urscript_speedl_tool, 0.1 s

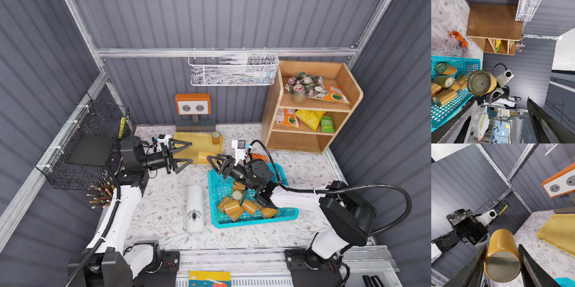R -19 593 421, -85 -16 51, 28 67 68, 49. L -100 549 408, 92 9 37, 5 -99 12, 78. Camera 873, -1 77 63, 100 1 0

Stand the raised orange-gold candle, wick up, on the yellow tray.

speedl(in_tool([0.000, 0.000, 0.000, 0.00, 0.00, 0.00]), a=5) # right
rq_move(237) # right
speedl(in_tool([0.000, 0.000, 0.000, 0.00, 0.00, 0.00]), a=5) # left
rq_move(33) # left
